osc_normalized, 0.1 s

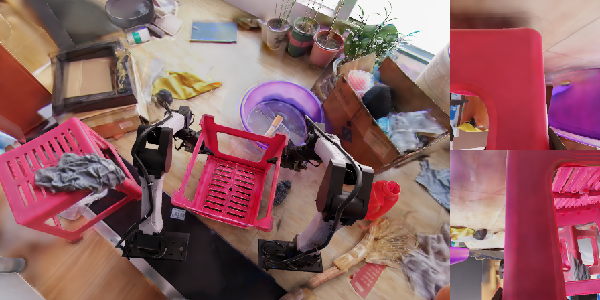R 357 -153 178, 10 78 -61, -98 17 6, 37. L 401 77 106, -15 -79 -60, 99 -15 -5, 36. Camera -25 16 1001, 43 1 -90, 7 -100 2

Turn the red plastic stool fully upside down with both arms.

[0.010, -0.004, -0.005, -0.004, -0.003, -0.009, 1.00, 0.009, -0.004, -0.012, 0.000, 0.000, 0.000, 0.99]
